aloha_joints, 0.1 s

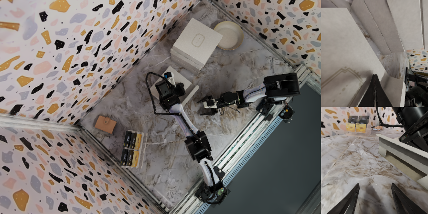R joints 43 111 28 59 -9 -2, 294 2 33, 57 73 -38, 78 -62 -2, 69. L joints -24 143 117 -37 48 -6, 459 -36 57, -3 -80 -60, -49 -51 70, 0. Camera 367 282 1164, 10 -13 -99, -79 -62 0
[-0.413, 2.497, 2.038, -0.654, 0.831, -0.101, 0.00, 0.749, 1.941, 0.494, 1.037, -0.151, -0.029, 0.73]

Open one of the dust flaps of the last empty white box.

[-0.419, 2.501, 2.034, -0.651, 0.783, -0.104, 0.00, 0.891, 1.992, 0.671, 0.925, 0.228, 0.105, 0.74]
